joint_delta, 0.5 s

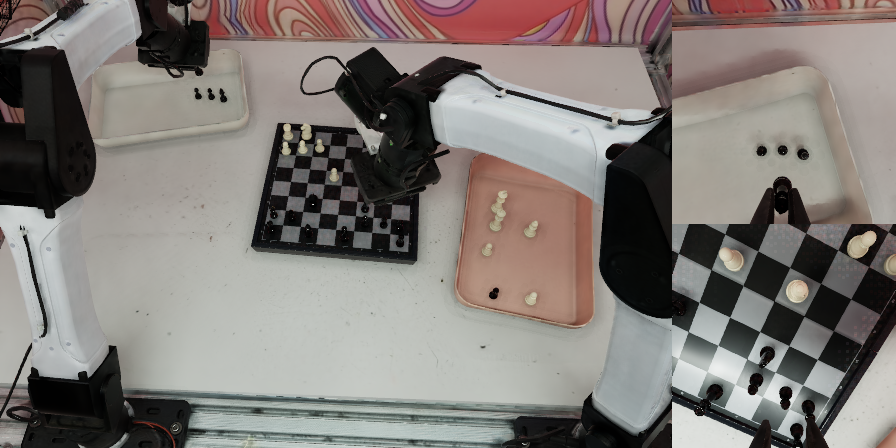R joints 43 109 87 -54 5 19, 313 -38 92, 23 10 -97, 39 -92 0, 19. L joints -3 123 105 -36 0 0, 555 277 118, 57 -3 -82, -4 -100 1, 7. Camera -126 1 708, 53 4 -85, 5 -100 -1

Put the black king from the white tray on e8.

R424277247632494374499 L421341301544487450493
